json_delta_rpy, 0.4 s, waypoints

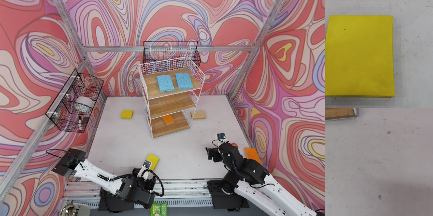R 177 -242 153, 75 10 -65, 14 -99 0, 91. L 69 139 62, 64 -33 -69, -45 -89 1, 90. Camera -132 57 884, 64 -1 -77, -1 -100 0

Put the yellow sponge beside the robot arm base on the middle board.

{"right": {"position": {"x": 0.1, "y": 0.0, "z": -0.2}, "rotation": {"roll": 0.0, "pitch": 0.1, "yaw": 0.0}}, "left": {"position": {"x": 39.8, "y": -11.1, "z": -27.7}, "rotation": {"roll": -2.4, "pitch": 0.0, "yaw": -2.1}, "grip": 1.00}}
